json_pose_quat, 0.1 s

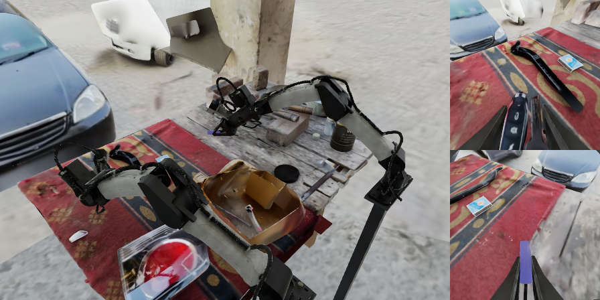R 610 -47 70, 63 44 -64, 57 -82 -1, 16. L 629 403 72, 68 -52 -51, -60 -80 1, 53. Camera -166 640 758, 58 -55 -60, -69 -73 0
{"right": {"position": [0.610, -0.047, 0.070], "rotation": [0.130, -0.864, -0.269, -0.405], "gripper": 0.016}, "left": {"position": [0.629, 0.403, 0.072], "rotation": [0.162, 0.825, -0.272, 0.468], "gripper": 0.053}}

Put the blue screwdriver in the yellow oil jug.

{"right": {"position": [0.599, -0.042, 0.123], "rotation": [0.116, -0.860, -0.228, -0.443], "gripper": 0.009}, "left": {"position": [0.632, 0.402, 0.076], "rotation": [0.159, 0.818, -0.280, 0.476], "gripper": 0.047}}
